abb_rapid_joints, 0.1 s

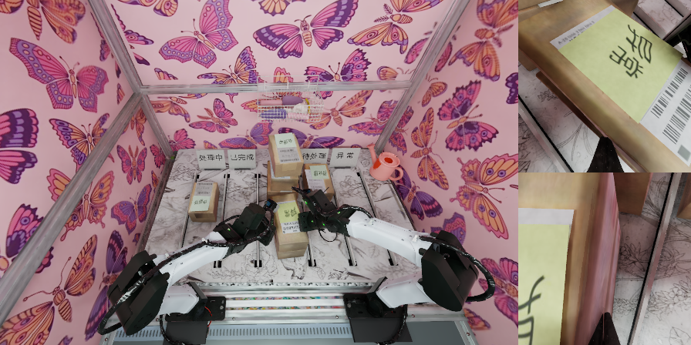R joints 40 83 52 -28 2 27, 277 -83 102, 39 30 -87, 24 -94 -22, 0. L joints -46 76 41 -9 5 -10, 244 35 124, 43 -59 -69, -66 -72 21, 0. Camera -98 80 887, 62 0 -78, -1 -100 -1
T_ROB_R: MoveAbsJ [39.7,83.4,52.0,-27.9,1.5,27.4], vmax, fine, tool0;
T_ROB_R: g_MoveTo 0.0;
T_ROB_L: MoveAbsJ [-45.5,75.7,40.6,-8.8,5.4,-10.1], vmax, fine, tool0;
T_ROB_L: g_MoveTo 0.0;

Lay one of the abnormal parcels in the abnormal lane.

T_ROB_R: MoveAbsJ [41.0,80.8,56.1,-29.9,-5.0,27.3], vmax, fine, tool0;
T_ROB_L: MoveAbsJ [-46.3,72.8,44.9,-10.4,10.1,-9.9], vmax, fine, tool0;
